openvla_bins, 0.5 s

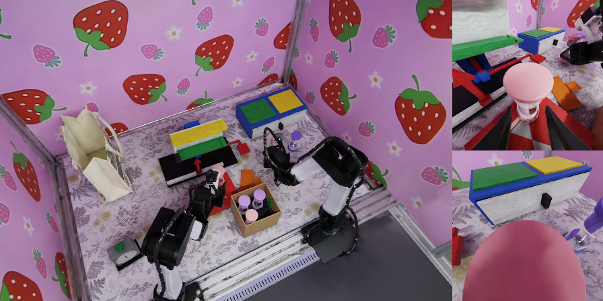R 201 5 1269, -2 -43 90, 100 1 2, 35. L -33 124 1150, 32 -54 78, 94 27 -19, 51. Camera 1096, -1 -56 -83

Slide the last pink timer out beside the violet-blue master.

131 134 135 125 133 126 72 131 124 136 128 128 128 140
